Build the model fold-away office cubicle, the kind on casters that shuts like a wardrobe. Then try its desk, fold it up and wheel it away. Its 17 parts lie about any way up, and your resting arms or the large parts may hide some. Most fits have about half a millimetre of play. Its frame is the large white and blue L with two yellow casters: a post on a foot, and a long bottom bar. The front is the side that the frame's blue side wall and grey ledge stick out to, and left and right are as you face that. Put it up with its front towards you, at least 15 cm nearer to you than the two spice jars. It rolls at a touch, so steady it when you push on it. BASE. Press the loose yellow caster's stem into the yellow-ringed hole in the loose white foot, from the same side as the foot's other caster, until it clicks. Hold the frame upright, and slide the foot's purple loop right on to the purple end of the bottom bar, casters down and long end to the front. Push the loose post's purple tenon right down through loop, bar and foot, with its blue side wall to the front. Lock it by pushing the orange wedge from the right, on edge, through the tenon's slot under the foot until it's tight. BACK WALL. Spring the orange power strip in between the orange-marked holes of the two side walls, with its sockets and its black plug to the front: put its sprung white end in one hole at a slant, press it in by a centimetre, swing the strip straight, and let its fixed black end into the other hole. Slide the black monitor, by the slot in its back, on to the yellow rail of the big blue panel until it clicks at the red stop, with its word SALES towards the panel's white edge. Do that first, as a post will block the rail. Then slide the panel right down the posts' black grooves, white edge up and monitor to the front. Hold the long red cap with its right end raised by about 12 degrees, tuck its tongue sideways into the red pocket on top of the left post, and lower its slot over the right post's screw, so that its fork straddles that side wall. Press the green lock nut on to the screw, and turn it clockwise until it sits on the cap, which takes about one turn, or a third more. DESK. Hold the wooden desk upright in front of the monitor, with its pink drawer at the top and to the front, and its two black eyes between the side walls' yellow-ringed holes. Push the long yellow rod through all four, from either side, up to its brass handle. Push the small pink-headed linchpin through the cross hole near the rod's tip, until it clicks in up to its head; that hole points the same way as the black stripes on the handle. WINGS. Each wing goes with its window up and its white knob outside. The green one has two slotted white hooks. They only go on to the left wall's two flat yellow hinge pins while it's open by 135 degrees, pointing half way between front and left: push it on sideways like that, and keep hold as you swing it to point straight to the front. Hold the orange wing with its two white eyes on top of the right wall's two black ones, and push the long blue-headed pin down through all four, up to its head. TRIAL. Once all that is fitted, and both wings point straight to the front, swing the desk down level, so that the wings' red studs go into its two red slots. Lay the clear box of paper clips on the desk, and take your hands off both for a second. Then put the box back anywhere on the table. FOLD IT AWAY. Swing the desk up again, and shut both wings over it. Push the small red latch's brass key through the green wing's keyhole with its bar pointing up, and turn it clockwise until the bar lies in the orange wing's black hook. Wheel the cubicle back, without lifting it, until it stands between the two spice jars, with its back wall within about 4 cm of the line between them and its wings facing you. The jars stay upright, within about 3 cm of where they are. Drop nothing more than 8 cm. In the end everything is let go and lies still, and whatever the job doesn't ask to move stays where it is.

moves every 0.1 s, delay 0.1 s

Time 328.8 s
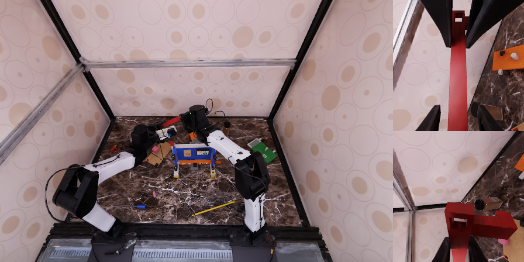C551 R475657402445538575531592476020 L455663394542517589535588467047

hold
hold
L500501500500500500460
L500501500500500500460
L500501500500500500474
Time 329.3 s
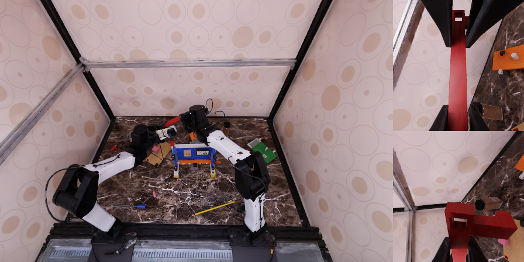C551 R475658402445538575531592476020 L455663394542517589535588467020

L500501500500501500481
L500501499500501500481
L500501500500500500481
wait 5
R500499500500500501516
R500499500500500501516
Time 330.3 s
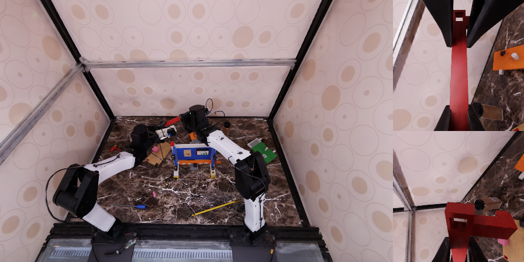C551 R475657402445538575531592476021 L455663394542517589535588467020

R500499500500500501514
R501502499
R501503499
R501503499
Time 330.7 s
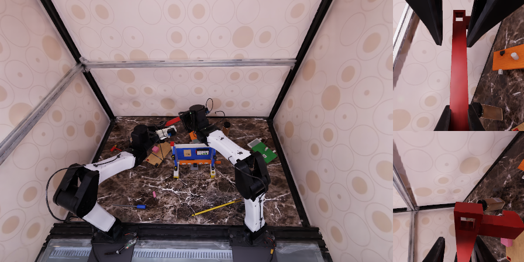C551 R475656403445536575529593477034 L455663394542517589535588467020

R501503499
R500503499
R504501494
R508498488
R514494481
R519493474499500498500
R524490473500498492500 L499502499
R527491474500496485500 L499502499
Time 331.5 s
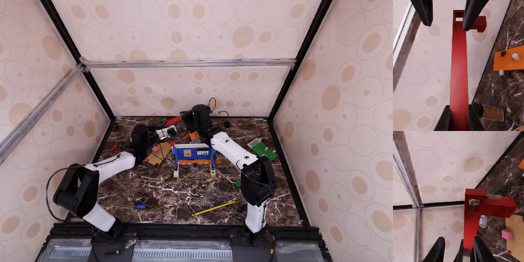C551 R479648396444533576528594480034 L455662394542516589535588467020

R524500481500496483500 L500501499
R530508484500495479500 L508493494494505500490
R535510485501493476500 L516486488489510498490
R531512488500494479500 L517481488489510497490
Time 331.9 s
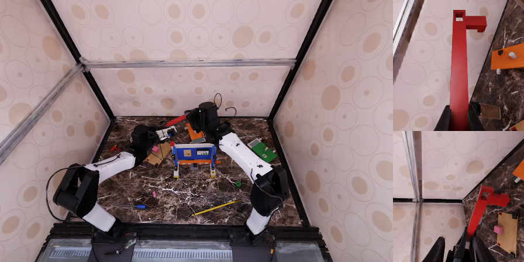C551 R487642390445537575542590486034 L456665393543523587533586461020

R535512487501493478500 L521474486489511495490
R537515486501491478500 L523478484487512495490
R534518488500492479500 L523486484487512496490
R536523487500491479500 L525490481485512496490
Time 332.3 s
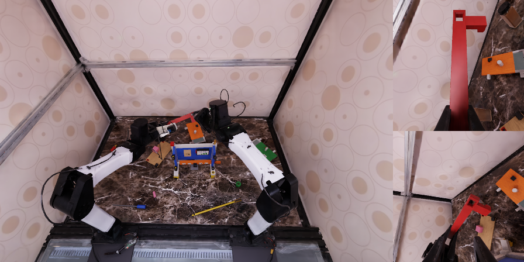C551 R499639387448542574557582493034 L460659391552530580533580449020

R536530485500490479500 L525493479484512495490
R537535485499490479500 L525491480485512495490
R538537483499489480500 L524492480485512495490
R537536481499488480500 L524495480484512495490
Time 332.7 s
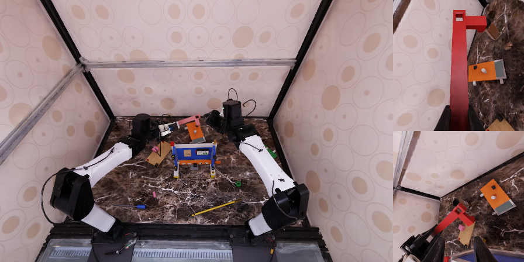C551 R511642383451547573570572500034 L465657387560538571530571436020

R537537480499487481500 L525498480483512495490
R536537477500486481500 L526502480482512495490
R534537475500486482500 L526505480481512496490
R533538473500485482500 L526506480481512496490
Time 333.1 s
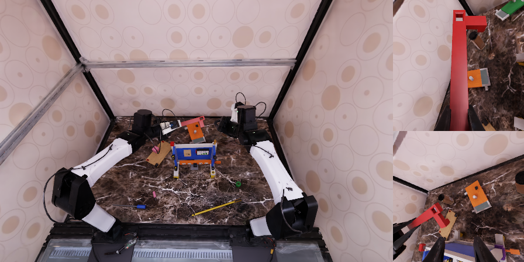C551 R524647378453552571580559510034 L471656383567545559527560424020

R521531480499488487500 L520504484486509497490
R520531478499487488500 L520503483486509497490
R520533474500486488500 L521503482485509496490
R528537469500486487500 L524501481483511495490
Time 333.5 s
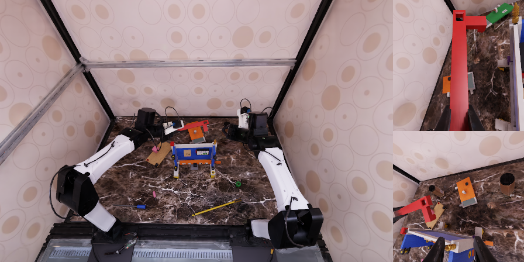C551 R532651372453555569585548520034 L475657379572550549523549416020

R519530476499488490500 L520501484487509496490
R515529474500487490500 L519503483486509496490
R514532470501485490500 L521504481485510496490
R520537464501485489500 L523503480483511496490
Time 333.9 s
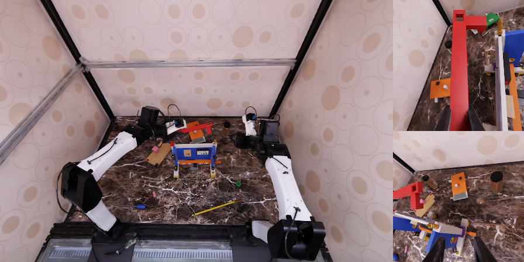C551 R540656365453556568588537530034 L479658376576553538520537409020

R520536461503484489500 L525505479482511495490
R515534459505483490500 L525507476480511495490
R510534461504483491500 L523509477481511496490
R506533460506482491500 L523511477480511496490
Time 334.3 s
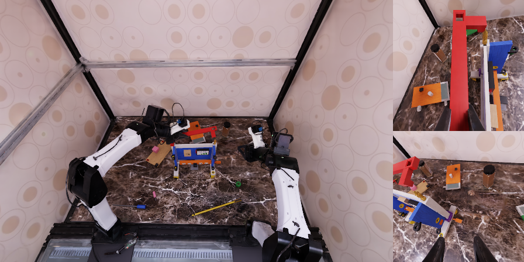C551 R549662354453556568588523541034 L485660372580555524514522403020

R504533459508482492500 L523513477480510496490
R501531464506484494500 L519511479483509496490
R498529464509484494500 L510507482486507496490
R495528463512484494500 L501503485489506496490
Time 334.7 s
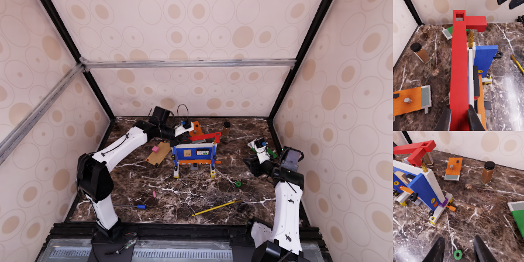C551 R553667344452553570585507553034 L489665368582556511508507401020

R483529470513486491500 L500500488492505497490
R468524481513488487500 L501500490494505498490
R460519493513489484500 L501500492495504498490
R467519502512495482500 L501500493496503498490
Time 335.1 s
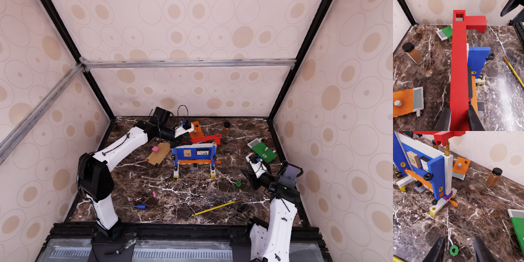C551 R544671335449546572574482564034 L489665366583555507506504400020

R477520509511502483500 L501500494496503499490
R481522513510506484500 L501501494496503499490
R483518515512509484500 L501500495497503499490
R484514517515510484500 L501501497
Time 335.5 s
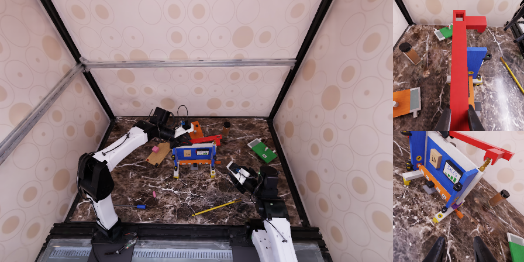C551 R531674335449542575563458566034 L489665365583555505505501400020

R485513517516511484500
R486512517518512483500
R485510516519512483500
R484510516520512482500
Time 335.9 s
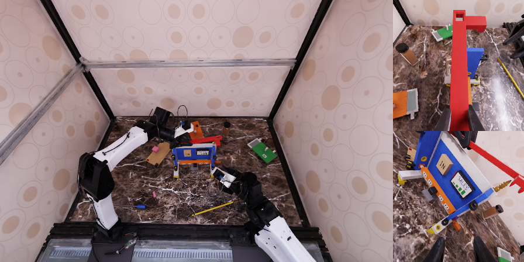C551 R520676336453535581554439558034 L489665365584554503504500400020

R483509515521511481500
R482506514522511481500
R481503512523509481500
R481501510523508482500
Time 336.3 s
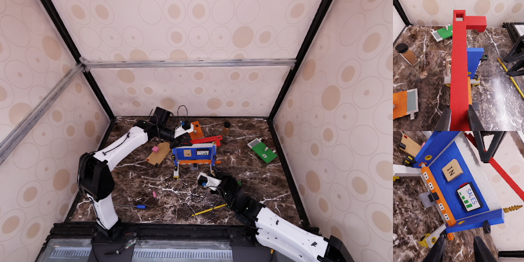C551 R510680338460528587540420544034 L489665365584554503503500400020

R480499508524507482500
R479499507524506483500
R478497506524506483500
R478497506523505484500
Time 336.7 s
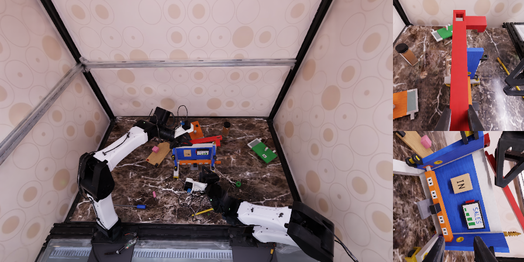C551 R499683339465519592521406527034 L489665365584554503503500400020

R477496508523504484500
R475493510523504486500
R482489509518504491500
R490487512513503496500
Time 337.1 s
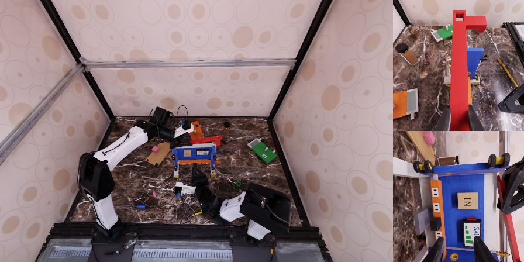C551 R489687342468507594502400508034 L489665365584554503503500400020

R497488515508503500500
R498496518505503499500
R498506517502502497500
R498510513500500496500
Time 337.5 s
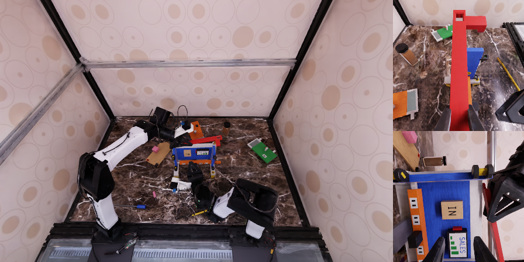C551 R488681347471499596505400500034 L489665365584554503503500400020

R497510510500500496500
R497511509499500496500
R497513509499500495500
R498514510499500495500
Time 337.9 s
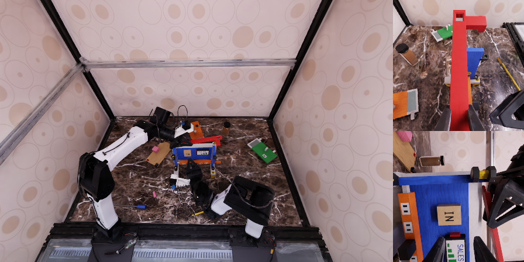C551 R486680350470497595505400499034 L489665365584554503503500400020

R499515509499500495500
R500515506498500496500
R501513503498500496500
R501512502498500496500
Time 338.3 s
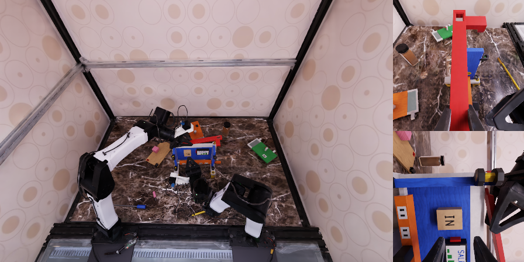C551 R486680351470498595504400499034 L489665365584554503503500400020

R502512502498500497500
R502512502498501497500
R502513502498501496500
R502513501498501496500
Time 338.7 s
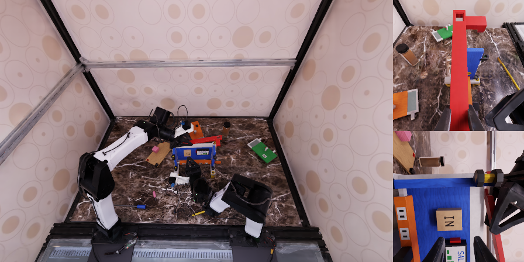C551 R485681352469498595503400499034 L489665365584554503503501400020

R502510501499501497500
R502506501
R502503500
R502501500
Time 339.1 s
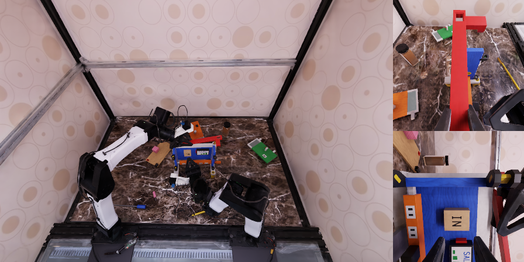C551 R486683352470500595500400500034 L489665365584554503503501400020

hold
hold
R500501508500500500527
R499503515500500500526
R497503516500500500514
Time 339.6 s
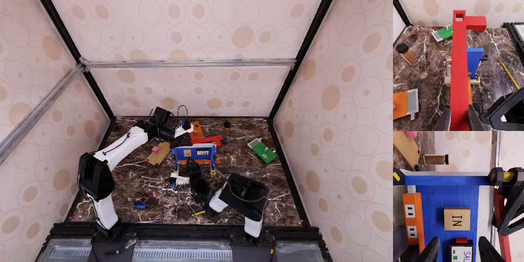C551 R487684354471500596499400500060 L489665365584554503503501400020

R492498515
R490495513
R490495512
R492498511
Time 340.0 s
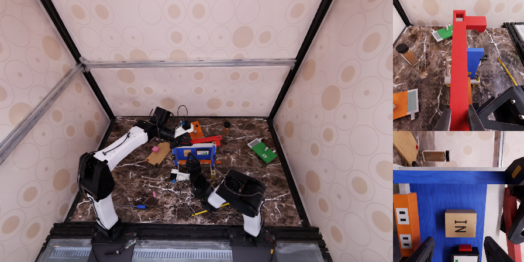C551 R486684359472499596501400500060 L489665365584554503503501400020

R492499509
R492500509
R492500510
R492501509
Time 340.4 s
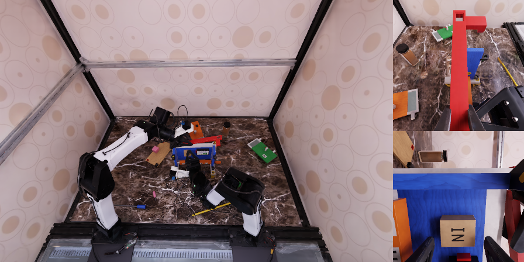C551 R485684362472499596501400499060 L489665365584554503503501400020

R493501506
R494501503
R495502501
R495501501
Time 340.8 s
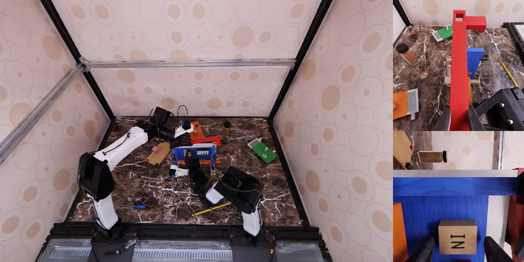C551 R484684363471499596501400499060 L489665365584554503503501400020

R496501501
R496501501
R497501501
hold
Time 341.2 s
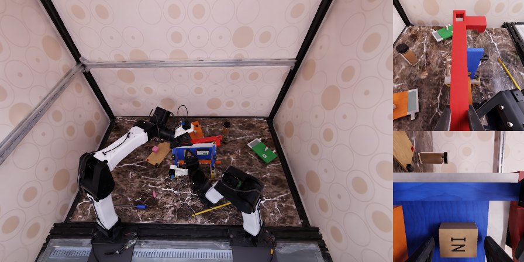C551 R483684363471500596500400500060 L489665365584554503503501400020

hold
hold
R500500500500500501460
R500500500500501501460
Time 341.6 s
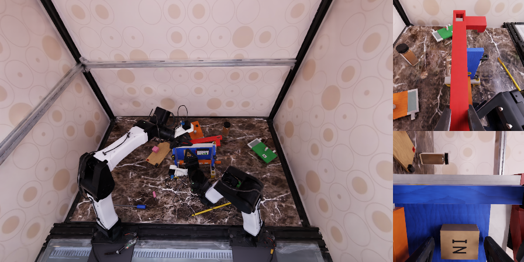C551 R483684363470500595500400500043 L489665365584554503503501400020

R500499500500501501460
R501500500500500501460
R500500499500500501460
R500500499500500501460
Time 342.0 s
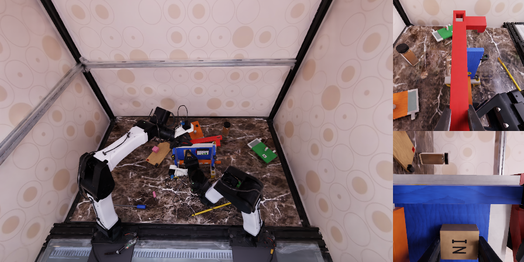C551 R483684363470500595500400500042 L489665365584554503503501400020

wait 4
L498500500499500500490
L496499501498500500490
L494499500497500500490
L492498501496500500490
L492498501497500500490
L493498501
L493498501
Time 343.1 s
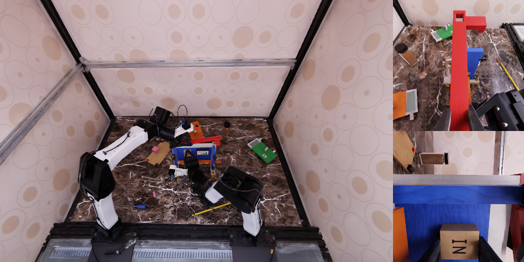C551 R483684363470500595500400500042 L489665365584554502503499400020

L493498501
L493498502
L494498502
L494498501
L497498500
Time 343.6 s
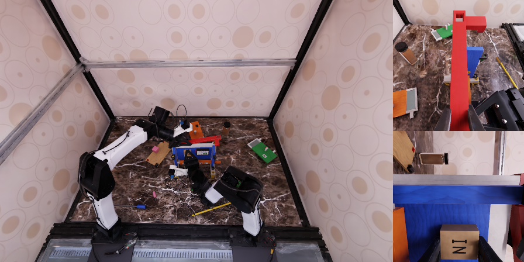C551 R483684363470500595500400500042 L488665365584554502503498400020

L499498500
L499498500
L500498500
L500498500
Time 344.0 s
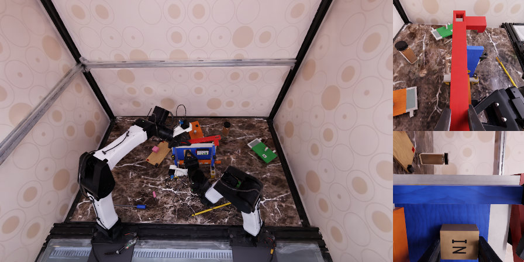C551 R483684363470500595500400500042 L487665365584555502504497400020

L500498500
L500498500
L500498500
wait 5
L502498500
L505497500
L504497500
L504497501
L502497501
L500497501
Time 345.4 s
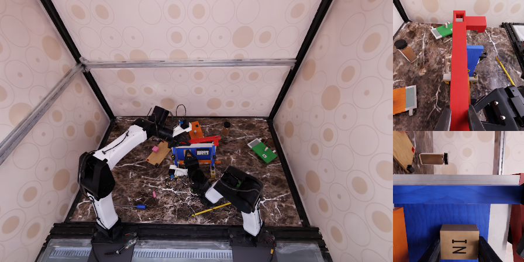C551 R483684363470500595500400500042 L487665365583555501504497400020

L500497501
L501498501
L501498500
L501497500
L501497500
L501497500
L501497500
L501497500
L501498500
L501498500
L501498500
L501498500
L501498500
L501498500
L501498501
L501498501
L501498501
L501498501
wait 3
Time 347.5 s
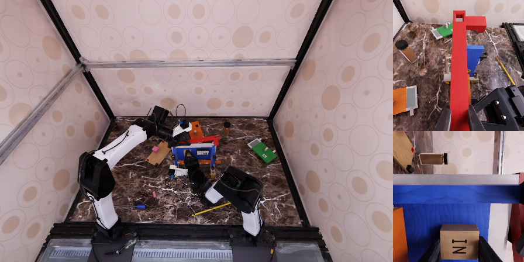C551 R483684363470499595501400500042 L487664365584555502504498400020

L499499499
L498499499
L497499499
L496499499
L495499498
L495499497
L495499497
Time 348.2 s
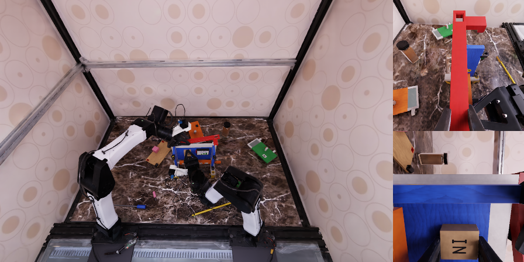C551 R483684363470499595501400500042 L487664366584554502503498400020

L495499497
L495500498
L495499498
L496500498
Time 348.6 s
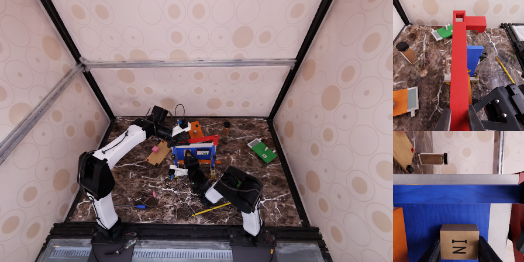C551 R483684363470499595501400500042 L486664365584554501502498400020

L500500500500500500490
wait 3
L503500501
L506499501
L509499501
L511499501
L511499501
L510499502
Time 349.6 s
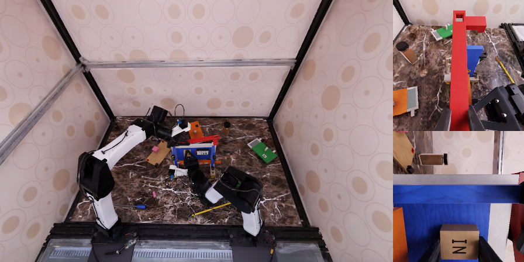C551 R483684363470499595501400500042 L486664365584554501503498400020

L509499502
L510499502
L510499502
L509499502
L509499502
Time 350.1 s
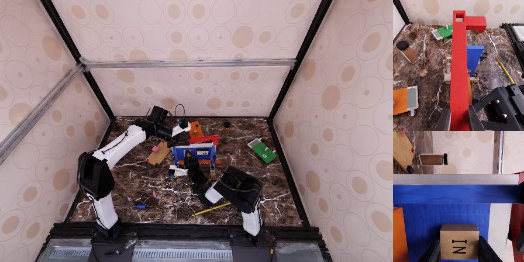C551 R483684363470499595501400500042 L487664365584554502503498400020

L507500502
L505502503
L502502502
hold
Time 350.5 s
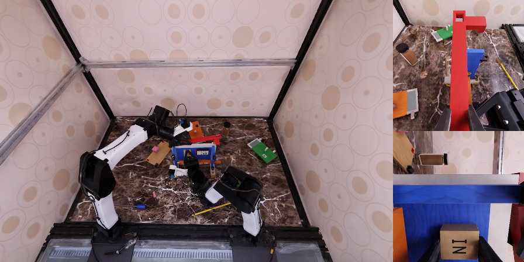C551 R483684363470499595501400500042 L489664366584554502503498400020

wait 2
L499499499
L497499497
L496498496
L494498495
L494498495
L495498495
L495498494
L495498495
L494498495
L495498495
L496498494
L497498495
